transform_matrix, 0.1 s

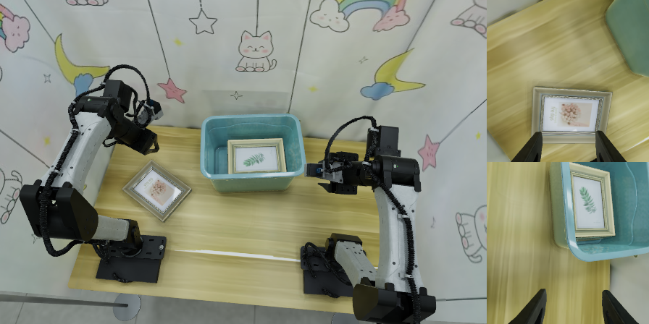R 184 -233 243, 34 50 -79, 92 0 40, 52. L 268 269 189, 19 -22 -96, -45 -89 12, 47. Camera -162 -40 955, 46 3 -89, 7 -100 1
right matrix: -0.201 0.918 0.343 0.184 0.866 0.002 0.501 -0.233 0.459 0.398 -0.795 0.243; gripper: 0.052
left matrix: 0.871 -0.451 0.193 0.268 -0.409 -0.885 -0.223 0.269 0.271 0.115 -0.956 0.189; gripper: 0.047

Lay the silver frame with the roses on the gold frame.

right matrix: -0.200 0.918 0.342 0.184 0.866 0.002 0.500 -0.233 0.459 0.397 -0.795 0.243
left matrix: 0.811 -0.559 0.170 0.252 -0.516 -0.822 -0.244 0.288 0.276 0.110 -0.955 0.184; gripper: 0.048
